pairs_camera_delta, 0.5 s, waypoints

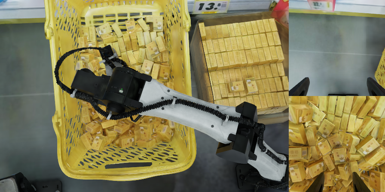R -42 -20 848, 3 -15 99, 91 -40 -9, 46. L -400 -60 736, -4 -18 98, 100 -10 2, 94. Camera 985, 0 -28 -96

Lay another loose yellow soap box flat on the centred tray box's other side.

R: position x=+6 y=-15 z=+66 rotation rx=-0.3 ry=+3.8 rz=-4.4 grip=-1 | L: position x=+0 y=+0 z=+0
